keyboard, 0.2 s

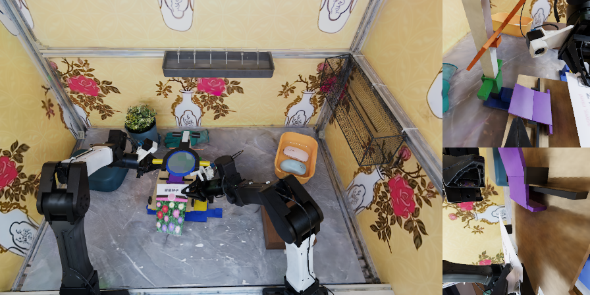R -116 792 459, -93 36 4, 36 93 -5, 9. L -213 778 566, 92 37 11, 14 -4 -99, 0. Camera 902, 1 76 65, 100 -1 0

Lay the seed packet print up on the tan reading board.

R> d1 f5 w3 x5
